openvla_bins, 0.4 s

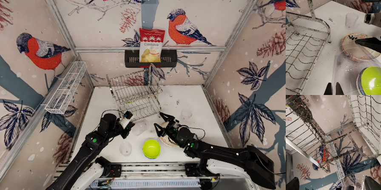R 97 152 733, -64 -57 52, -31 81 50, 90. L -61 175 709, 68 -9 73, 63 59 -51, 5. Camera 898, -1 -64 -77

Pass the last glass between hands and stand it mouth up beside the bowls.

139 122 127 129 127 131 254 125 145 149 86 88 128 0
